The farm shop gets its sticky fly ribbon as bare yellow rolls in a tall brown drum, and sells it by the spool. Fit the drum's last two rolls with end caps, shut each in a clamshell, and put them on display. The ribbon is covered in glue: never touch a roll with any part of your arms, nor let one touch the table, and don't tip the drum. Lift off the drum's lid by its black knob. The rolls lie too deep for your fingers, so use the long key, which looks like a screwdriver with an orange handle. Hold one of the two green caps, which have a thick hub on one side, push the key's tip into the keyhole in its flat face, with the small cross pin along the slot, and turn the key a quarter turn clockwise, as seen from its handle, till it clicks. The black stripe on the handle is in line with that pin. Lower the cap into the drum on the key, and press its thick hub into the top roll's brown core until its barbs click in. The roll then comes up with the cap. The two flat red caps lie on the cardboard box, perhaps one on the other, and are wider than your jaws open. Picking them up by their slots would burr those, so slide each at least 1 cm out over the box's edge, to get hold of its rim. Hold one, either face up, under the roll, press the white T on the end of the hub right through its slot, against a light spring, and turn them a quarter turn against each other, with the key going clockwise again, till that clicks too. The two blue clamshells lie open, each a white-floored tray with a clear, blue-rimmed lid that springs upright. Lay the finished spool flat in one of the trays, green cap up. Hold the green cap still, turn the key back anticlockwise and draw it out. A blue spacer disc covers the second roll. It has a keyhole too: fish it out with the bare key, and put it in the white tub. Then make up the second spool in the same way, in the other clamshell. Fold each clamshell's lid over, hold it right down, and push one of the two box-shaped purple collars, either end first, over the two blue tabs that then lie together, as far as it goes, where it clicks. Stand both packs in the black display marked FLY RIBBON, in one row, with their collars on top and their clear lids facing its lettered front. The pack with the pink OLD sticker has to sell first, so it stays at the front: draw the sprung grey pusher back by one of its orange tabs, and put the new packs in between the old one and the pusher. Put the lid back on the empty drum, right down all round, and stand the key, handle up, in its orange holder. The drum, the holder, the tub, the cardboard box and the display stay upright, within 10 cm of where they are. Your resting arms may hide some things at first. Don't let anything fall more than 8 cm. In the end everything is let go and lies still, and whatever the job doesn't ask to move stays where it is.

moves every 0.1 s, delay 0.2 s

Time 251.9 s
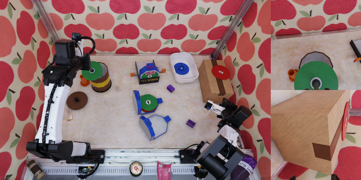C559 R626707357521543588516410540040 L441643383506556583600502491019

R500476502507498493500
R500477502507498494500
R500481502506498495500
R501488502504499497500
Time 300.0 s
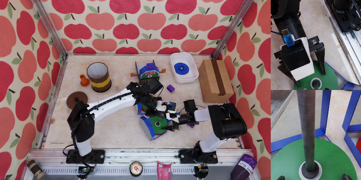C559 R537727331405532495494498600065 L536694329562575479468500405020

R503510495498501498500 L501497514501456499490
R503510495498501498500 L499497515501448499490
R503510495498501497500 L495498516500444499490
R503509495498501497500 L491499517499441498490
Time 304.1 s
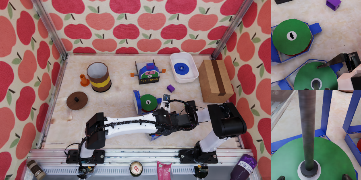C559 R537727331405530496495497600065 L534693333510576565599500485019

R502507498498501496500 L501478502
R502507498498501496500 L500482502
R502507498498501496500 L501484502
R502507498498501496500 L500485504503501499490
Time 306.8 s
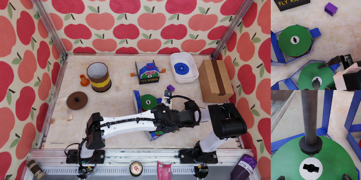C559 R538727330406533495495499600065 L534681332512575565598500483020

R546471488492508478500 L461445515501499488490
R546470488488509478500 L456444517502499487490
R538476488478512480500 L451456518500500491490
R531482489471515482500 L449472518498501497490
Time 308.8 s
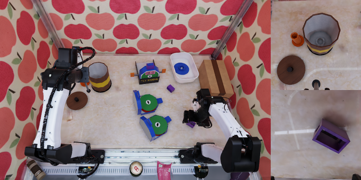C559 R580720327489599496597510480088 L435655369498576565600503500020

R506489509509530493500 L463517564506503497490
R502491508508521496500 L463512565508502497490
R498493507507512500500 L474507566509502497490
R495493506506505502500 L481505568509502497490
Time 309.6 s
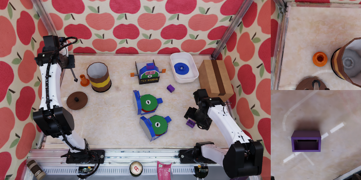C559 R584718328506600502582496442088 L412669398493578562600504507020

R495495506504500503500 L506501529506504496490
R495496505504500503500 L508498524506504496490
R495497505503500503500 L508498521506504496490
R496498504 L508498520506504496490
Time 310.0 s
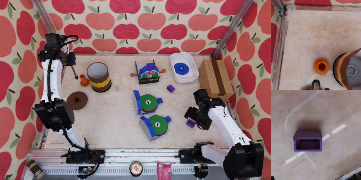C559 R584717328506600504581498441088 L410672404493578562600504507020

R498499503 L508499520506504496490
R499499502 L508499520506504496490
L507499518505504497490
L506499512504503497490
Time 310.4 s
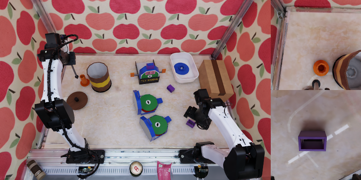C559 R583717329503600506581501441088 L411672405494577563600503506020

L504497506503502498490
L502497502
hold
hold
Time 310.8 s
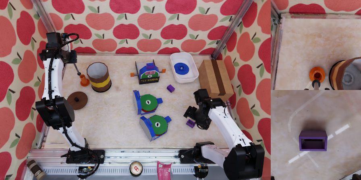C559 R582717329503600506581501441088 L412672409498575566600500503020

L499500498
L499500498
L499500498
L499500498
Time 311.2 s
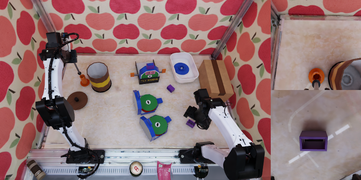C559 R582717329503600506581501441088 L413672409498575567600500503020

L499500498
L499500498
L499500498
L499500498
L499501498
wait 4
R499503500496498502500 L500501500
R497506501493496505500 L500502502500500501490
R499515505486497511500 L500505503501499501490
R500522508482498516500 L499509505
R502528509483499516500 L500514507
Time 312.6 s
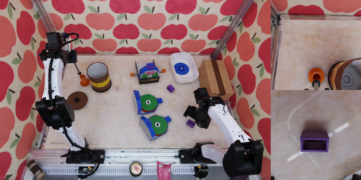C559 R582718330501600502582500442088 L413672409498575566600500503020

R500530508488499514500 L500514508
R498528505495499509500 L500512509503500501490
R498526503499500505500 L500512508503500501490
R497524498499500503500 L500509508503500501490
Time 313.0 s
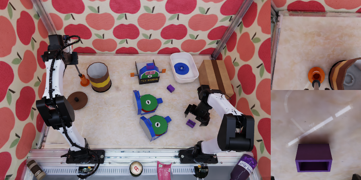C559 R585727334489598484581500441088 L413677410498576565600500503020

R497525491497500503500 L500508507503500501490
R497520488496501503500 L500506505
R497515486495501502500 L501505503501500501490
R497509487496501502500 L501504502
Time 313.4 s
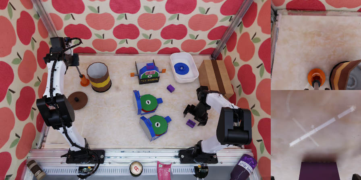C559 R585734336488598485581501441088 L412680411498575566600500503020

R497507487496501502500 L501503501
R497506486495501502500 L501503501
R497506486495501502500 L500503501
R497505486495501502500 L501503501
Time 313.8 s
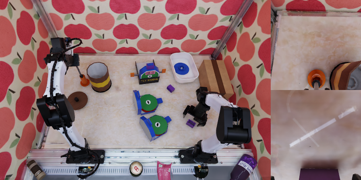C559 R585735336488598486581502441088 L413681411498575566600500503020

R497505486495501502500 L501503501
R497504487495501502500 L500502501
R498502491497501502500
R499501494
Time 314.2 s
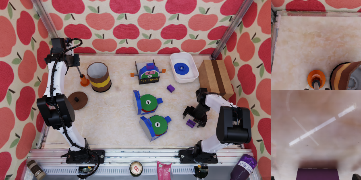C559 R585736334487598484581501441088 L413682411498575566600500503020

R499500496
R499499498
R499499498
hold
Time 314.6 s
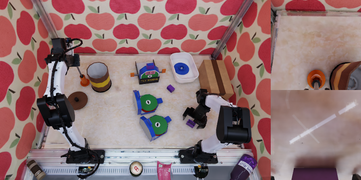C559 R584737333485597483580501440088 L413682411498575566600500503020

hold
hold
hold
R500500500500499500460 L500500501
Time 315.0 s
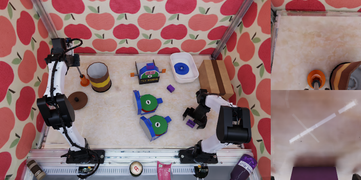C559 R584737332485597482580501440088 L413682411498575566600500503020

R500500500500499500460 L500500502
R500500501500499500460 L500502504501500500490
R500500501500499500460 L500503505
R500500501500500499460 L500508505
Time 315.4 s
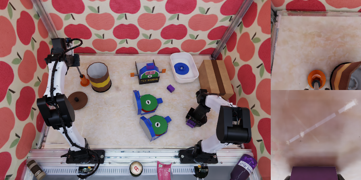C559 R584737332485597482580501440048 L413682412497575566600501503020

R501500501500500499460 L500512504
R501500501500500500460 L501513503
L501511503
L501513501
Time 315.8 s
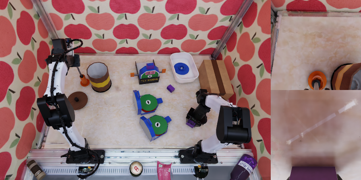C559 R584737332485597482580501440045 L412683412497574567600501503020

L501515500
L502517499
L502518498496500499490
L502518498496500498490
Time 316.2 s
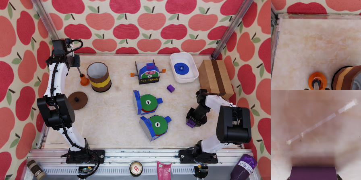C559 R584737332485597482580501440045 L412683413497573569600501503020

L502518498495500498490
L502518498495500498490
L502518497495500498490
L502518498495500498490
L502518498495500498490
L502518497495500498490
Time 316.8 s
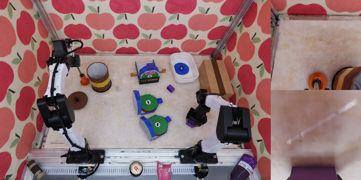C559 R584737332485597481580501441045 L412683413496572569600502503020

L502518497495500498490
L502518497495500498490
L502518497495501498490
L502518496494501499490
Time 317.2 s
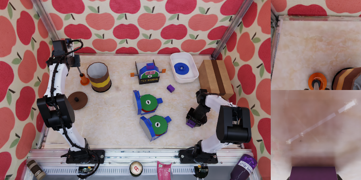C559 R584737332485597481580501441045 L412683413496571570600501504020

L502518496494501499490
L502518496494501498490
R500496498499500500490 L502518495494500498490
R500492496 L502517495493500498490
R500483502502498499490 L502514496493501498490
R501476508506497498490 L502511497493501498490
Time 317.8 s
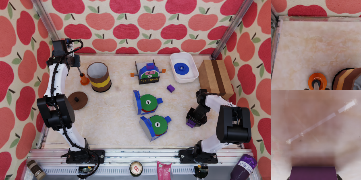C559 R584736332485597481580501441046 L412683413496571570600501504020

R500472529522490496490 L501507498493501498490
R497473546536484494490 L501504500493501498490
R494476557546479492490 L500500501494501498490
R492479565551477490490 L500496501495501499490
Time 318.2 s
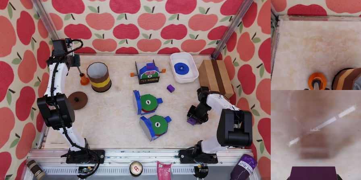C559 R584731336487599489583505445046 L412683414497572569600501504020

R492482567553478488490 L500496500497501499490
R491480572556478487490 L501495500
R491477573559480486490 L501495500
R491471575561481486490 L501494500
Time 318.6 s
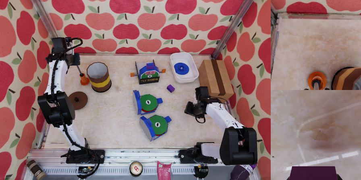C559 R581727349493595529594516470046 L412683415497574567600501504020

R490468576564483486490 L501495501500501500490
R488464577567484486490 L500496502
R488469571564487488490 L500498503
R487473565563489490490 L499500503
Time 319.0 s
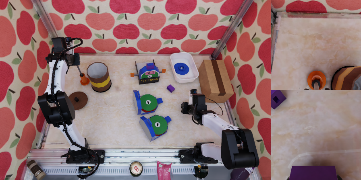C559 R579731362494578563599512495046 L412683415498575566600500503020

R489485550551492493490 L499503503
R491495537541494495490 L499505503501500500490
R493497524532496497490 L499509503
R495499510522497498490 L498508503
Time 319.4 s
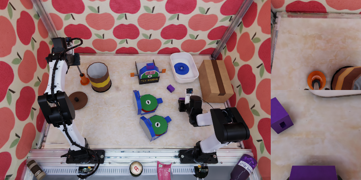C559 R578735374493559580600505506046 L412684415498575566600500503020

R497498499512498500490 L498503503
R498498494504499500490 L499500503
R498500493 L499496503
R498500494 L499492503
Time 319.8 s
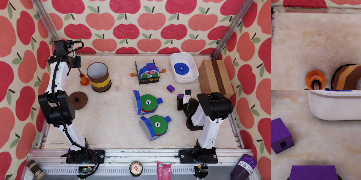C559 R577735380492540591600500509046 L412689414498576565600500503020

R498500494500499500531 L499489503
R498500494500499500531 L499489503
R497500495500499500527 L499489503
R497494501 L499489503
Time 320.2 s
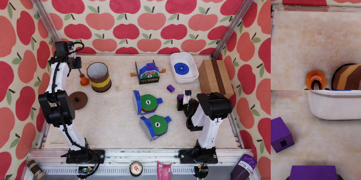C559 R577736379492541591600500509060 L412690414498576564600500503020

R498494501 L499489503
R499495502 L499490502
R499495502 L499490502
R500497501 L499491502
